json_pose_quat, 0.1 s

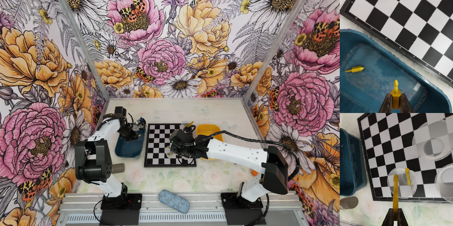R 225 32 156, 42 35 -84, -18 -87 -45, 6. L 327 263 106, 18 -33 -93, -84 -55 4, 12. Camera -126 68 879, 64 -1 -77, -1 -100 1
{"right": {"position": [0.225, 0.032, 0.156], "rotation": [0.209, -0.949, 0.138, -0.189], "gripper": 0.006}, "left": {"position": [0.327, 0.263, 0.106], "rotation": [0.108, 0.865, -0.464, 0.159], "gripper": 0.012}}

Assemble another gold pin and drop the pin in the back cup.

{"right": {"position": [0.239, 0.043, 0.191], "rotation": [0.282, -0.940, 0.100, -0.166], "gripper": 0.000}, "left": {"position": [0.330, 0.226, 0.131], "rotation": [0.149, 0.784, -0.554, 0.235], "gripper": 0.000}}
